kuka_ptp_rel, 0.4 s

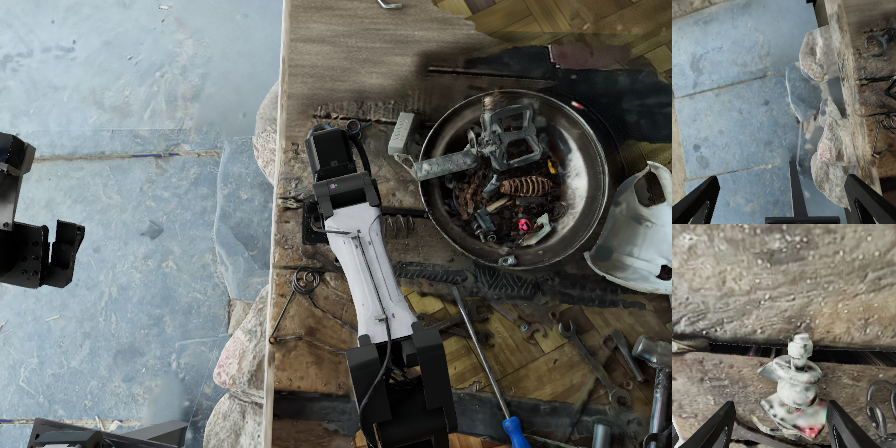R joints 25 127 97 -56 0 15, 398 -45 25, 6 3 -100, 17 -99 -2, 66. L joints 13 77 97 -83 6 12, 279 277 307, 46 1 -89, -1 -100 -2, 94. Camera 186 -79 1068, 20 4 -98, 19 -98 0

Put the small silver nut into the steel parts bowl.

R: PTP_REL {A1 -1.35, A2 -4.90, A3 1.82, A4 -6.64, A5 -0.07, A6 1.00}
R: GRIP(66.3)
L: GRIP(94.6)
